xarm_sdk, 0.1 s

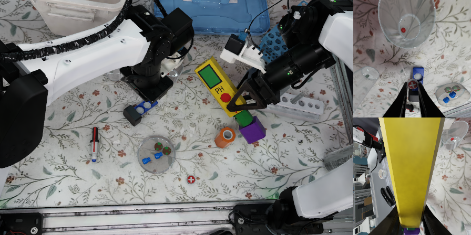R 237 -191 137, -25 66 -71, 71 -37 -60, 35. L 296 -10 49, 2 -2 -100, -72 -69 0, 20. Camera -1 3 694, 34 -12 -93, -4 -99 11
right.set_servo_cartesian([236.8, -191.4, 136.9, -139.9, -21.8, 44.9])
right.set_gripper_position(319)
left.set_servo_cartesian([296.3, -10.2, 48.6, -180.0, -1.9, -46.3])
left.set_gripper_position(180)

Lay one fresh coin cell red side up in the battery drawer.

right.set_servo_cartesian([236.7, -191.2, 137.1, -139.8, -21.8, 44.9])
right.set_gripper_position(0)
left.set_servo_cartesian([292.0, -8.8, 39.6, -179.6, -1.2, -46.0])
left.set_gripper_position(0)
